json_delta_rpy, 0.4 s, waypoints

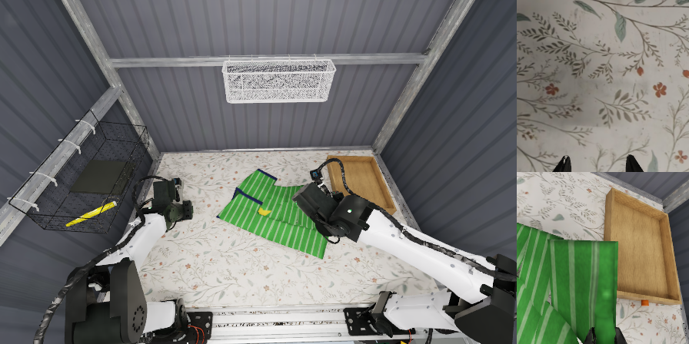R 303 -163 228, 75 -31 -58, 0 -88 47, 11. L 356 338 89, 57 4 -82, 8 -100 1, 37. Camera -54 60 794, 64 -1 -77, -2 -100 -1

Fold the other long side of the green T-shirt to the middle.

{"right": {"position": {"x": 39.3, "y": -6.5, "z": 100.3}, "rotation": {"roll": -13.8, "pitch": -10.3, "yaw": 12.0}, "grip": 0.00}, "left": {"position": {"x": -0.1, "y": 0.0, "z": -0.2}, "rotation": {"roll": 0.1, "pitch": 0.0, "yaw": 0.0}}}
